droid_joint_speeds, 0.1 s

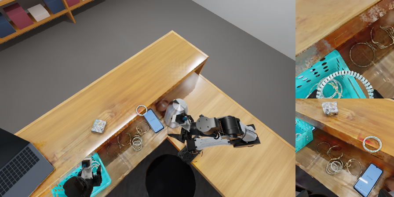R joints 50 44 86 -74 15 9, 146 -204 386, 72 47 -52, 54 -84 -1, 79. L joints -8 61 53 -39 20 22, 288 207 204, 58 -44 -69, -62 -79 -2, 60. Camera 68 21 1092, 34 -30 -89, -67 -75 0

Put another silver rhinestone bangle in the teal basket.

[0.00, 0.00, 0.00, 0.00, 0.00, 0.00, 0.16, 0.63, 0.17, -0.17, -0.05, 0.51, 0.75, 0.42]
